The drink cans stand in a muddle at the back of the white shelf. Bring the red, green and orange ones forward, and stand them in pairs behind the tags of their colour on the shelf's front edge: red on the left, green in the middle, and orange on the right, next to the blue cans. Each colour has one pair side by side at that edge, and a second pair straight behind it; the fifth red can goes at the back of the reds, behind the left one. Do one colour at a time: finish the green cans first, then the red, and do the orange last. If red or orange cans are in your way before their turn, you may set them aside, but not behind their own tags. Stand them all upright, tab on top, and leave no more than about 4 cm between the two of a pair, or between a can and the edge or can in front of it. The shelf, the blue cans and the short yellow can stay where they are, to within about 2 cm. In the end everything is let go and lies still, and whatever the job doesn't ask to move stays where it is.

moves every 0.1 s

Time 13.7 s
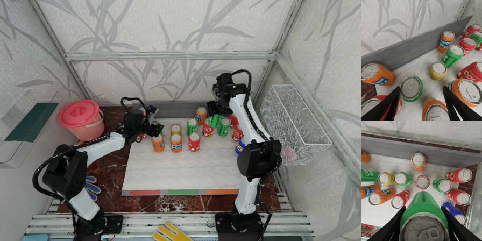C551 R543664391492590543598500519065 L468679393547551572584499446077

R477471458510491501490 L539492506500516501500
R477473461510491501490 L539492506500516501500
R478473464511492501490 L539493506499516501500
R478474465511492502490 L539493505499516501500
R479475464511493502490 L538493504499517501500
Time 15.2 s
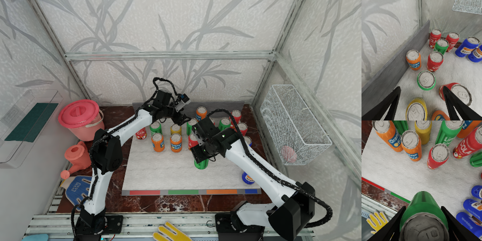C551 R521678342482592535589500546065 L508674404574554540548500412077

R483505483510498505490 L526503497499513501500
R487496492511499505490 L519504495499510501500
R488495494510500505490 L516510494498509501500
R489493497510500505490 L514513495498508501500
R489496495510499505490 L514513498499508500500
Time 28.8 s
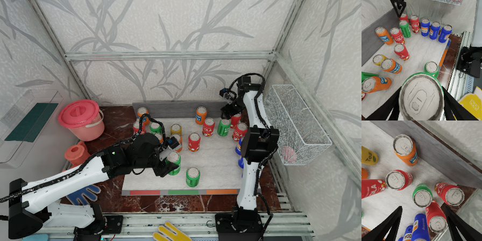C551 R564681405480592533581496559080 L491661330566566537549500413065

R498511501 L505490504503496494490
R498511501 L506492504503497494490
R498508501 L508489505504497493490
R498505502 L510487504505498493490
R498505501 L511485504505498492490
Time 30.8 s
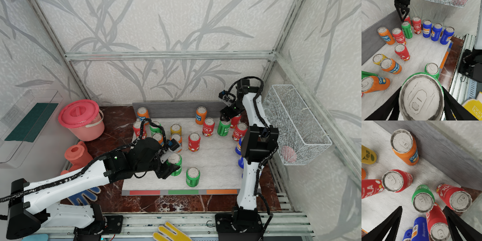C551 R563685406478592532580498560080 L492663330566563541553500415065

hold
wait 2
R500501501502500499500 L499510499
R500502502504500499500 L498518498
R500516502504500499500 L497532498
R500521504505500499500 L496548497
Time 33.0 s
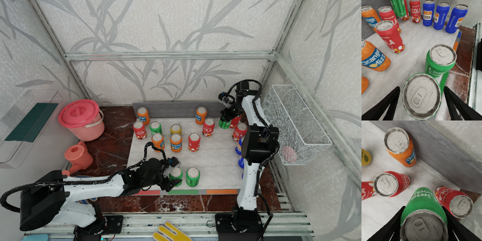C551 R564687408479591536580495560066 L493695330570557543552500415080

R498446495506499503490 L485526491495500509500
R499444494508499505490 L484526490495500509500
R500445494510499506490 L484525490494500509500
R501435493513499507490 L484517490494500509500
R500424492517498507490 L483510490494500510500
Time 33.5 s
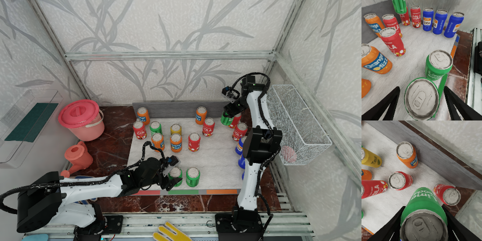C551 R565676405475589537581498559066 L493691330572554544552500415080

R493418488517499506490 L484495491494500510500
R490429490516498505490 L484504490493500511500
R484434486513499504490 L483502491492499513500
R478452483508501503490 L479514498489496518500
R472463480505502501490 L476516507487493520500
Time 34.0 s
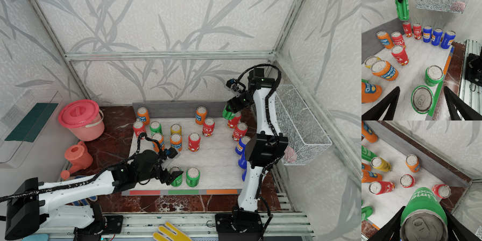C551 R565662402472585544581496559066 L495675331574549546553499415080

R466472477502504499490 L472522519486488520500
R466479476499505498490 L467533527485485521500
R470482477499507497490 L464546530483483523500
R475485478498509496490 L464551529481483524500
R478485476499509497490 L464550528480483522500
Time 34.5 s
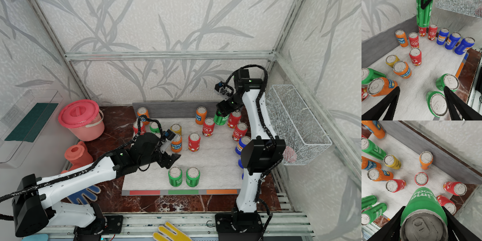C551 R550661392476590536582499557066 L490667346561556556568499427080

R479482475501509497490 L464546528480482521500
R479481473503509499490 L464545527480482520500
R479480474505509499490 L464545525479482519500
R479480476506509500490 L463545524478482519500
R479481480508509501490 L462545523478482518500
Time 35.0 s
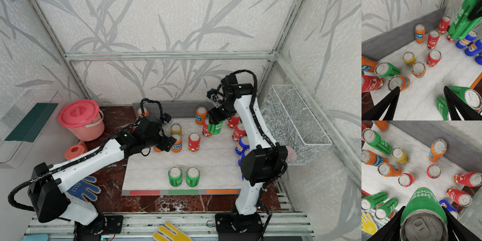C551 R541662379481593531585500553066 L484665363544565561583497444080

R479483482508509501490 L463545523477482518500
R479485483508509501490 L463545521476482517500
R478484484508509502490 L463545520476482516500
R478483485508510502490 L462546519475482516500
R478483485509510502490 L462546517474482515500
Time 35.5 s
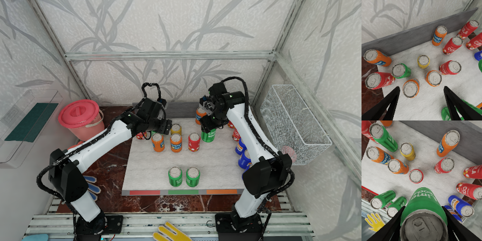C551 R531663368483594531588500548066 L478663381528573562593495463080

R478482484509510502490 L462546516474482515500
R479483484509510503490 L463547512473483514500
R479483484508510503490 L464547509473484513500
R479485484508510503490 L465548507474484513500
R479487485507510502490 L466548504474485512500
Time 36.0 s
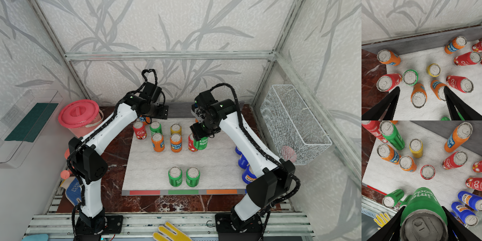C551 R521663358484594531590500544066 L472662396516579559598493483080

R487487492507509502490 L471550494476489512500
R490488495507509502490 L472554491476490512500
R493490495507509502490 L474557489477491512500
R493491494507508501490 L476556493478491511500
R491489496508506502490 L476556491478492511500
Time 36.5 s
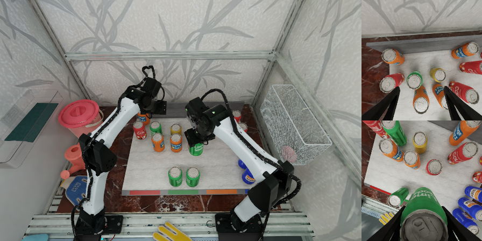C551 R516666352487595530592500540066 L468664402510583556600493493080

R494489501508506502490 L477556487479494510500
R497490504508506502490 L480555483479496510500
R498492506508505502490 L482554481480497510500
R497492505508504502490 L484557481479498510500
R496492505508503502490 L484559481479498510500
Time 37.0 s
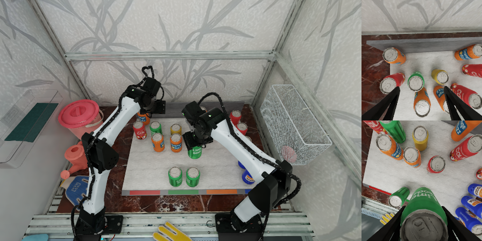C551 R515669351489595529593500537066 L467666404508584554600492497080

R496491505508503502490 L484560481479498510500
R497488506508503502490 L484556480479498510500
R498486507509503502490 L484554480480498510500
R499484508509503502490 L485553480480499510500
R499484508509503502490 L484551480480499510500
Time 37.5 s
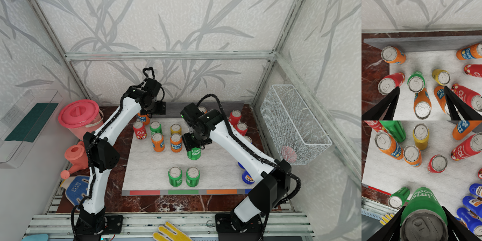C551 R514670350489595529593499537066 L467668404507585553600493497080

R499484507508503502490 L484550479480499510500
R499484507508503502490 L484550479481499509500
R499485506508502503490 L486543480483499508500
R499487506506502502490 L488530481486499507500
R499491505504501502490 L493516485491500504500
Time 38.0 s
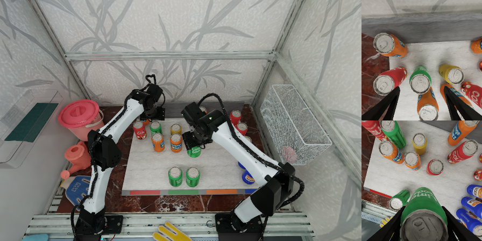C551 R514667351489593535594499535066 L464680402501591541600500499080

R498496503 L495507489494500503500
R498499502 L497500493
R498499502 L499498496
R498499502 L500497499
L501496501
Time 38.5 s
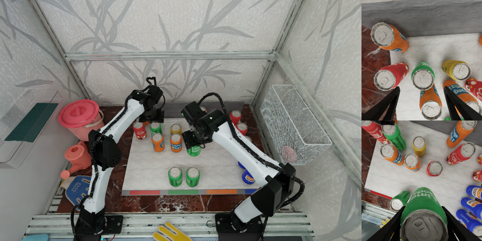C551 R514666352488592536594499534066 L462681399498593537600502499080

L502497502
R500503500 L502497502
R500503500 L502498502
R500503500 L501499501
R500503500
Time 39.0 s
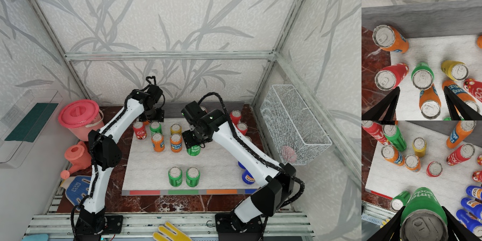C551 R514666352488592537594499534066 L462680399499593538600502499080

R500503500
R500503500
R500503500
R500508499500500500490 L501499503504500498500
R501514499501500501490 L501497505507500497500
R501528499 L501508506507500497500
R502536498 L501510509508500497500
R501537500 L502512510508500497500
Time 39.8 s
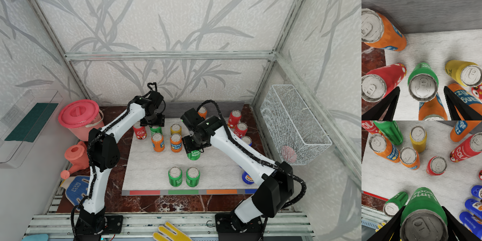C551 R515677351490593534594498534066 L462691399498593537600502499080

R499536502503500502490 L502515510507500497500
R497535504504499503490 L502509509507500498500
R497535504504499503490 L502501509507500498500
R497534504504500503490 L502491509507500497470
R497534504504499503490 L501488508506500498470
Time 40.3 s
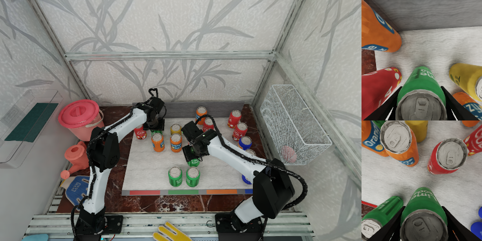C551 R515694351490594534594498534066 L463699400499592538600501499066

R497529504504499502490 L499487505505500499483
R497526504503500502490 L499487505505500499485
R497522504 L501479507506500498485
R499520503 L502471510507500498485
R501516499500500499490 L502461511508500498490
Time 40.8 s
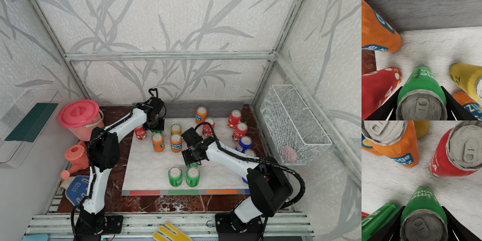C551 R514703352488592536594499534066 L463699400499592538600501499065

R503512496498499499490 L502450511508500497490
R504509495498500498515 L502439510510500497490
R505509493497499498515 L501434507510500497490
R506509492497499498513 L499441503508500498490
R508509490496500497500 L497437499510500498490
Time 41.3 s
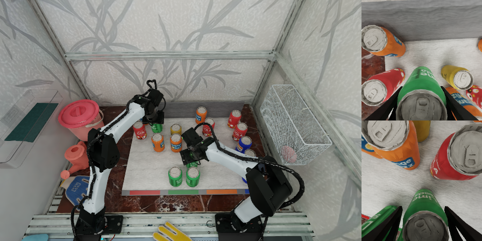C551 R513703354486591538594500534080 L464685402501590543600499499065

R508509489495499497500 L497434496512499498490
R508508488495499497500 L497439495512499498490
R508498488496499497500 L496430496515499498490
R508487488496499497500 L497421497519499497490
R508467489497499498500 L499417496520499497490
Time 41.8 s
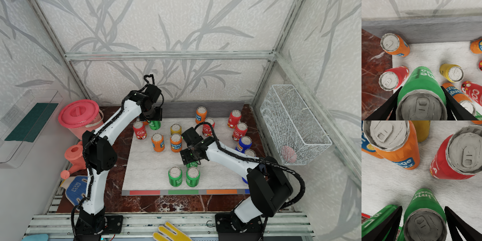C551 R513700354486591538594500534080 L462675400501588547600500500065

R508471491497500498500 L499429497518499497490
R509464489496500497500 L499431498517499497490
R520473491494501495500 L499435494515499498490
R530474497494503495500 L501432491515500498490
R540486504495506495500 L505439483513502497490
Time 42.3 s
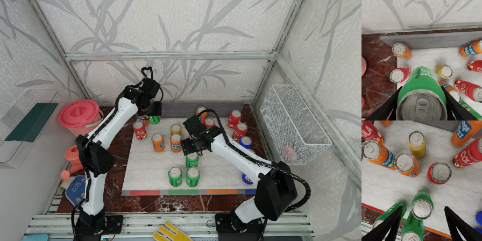C551 R515684358485589543595501531080 L464661397502584554600499498065

R545496507495507495500 L508448477510504497490
R545503507494506496500 L510461474507505498490
R543504508495505497500 L512474474504506499490
R541503510496505498500 L513485475501507500490
R538502510496504498500 L514489475499507500490
